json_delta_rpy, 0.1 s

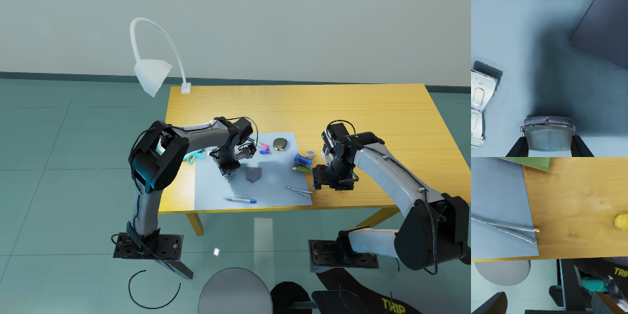R 189 -254 104, -1 1 -100, 1 -100 -1, 69. L 280 76 23, -1 2 -100, -87 -49 0, 37. Camera -160 31 873, 50 1 -86, 4 -100 1

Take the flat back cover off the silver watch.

{"right": {"grip": 0.76}, "left": {"position": {"x": 0.1, "y": 0.0, "z": 1.1}, "grip": 0.36}}
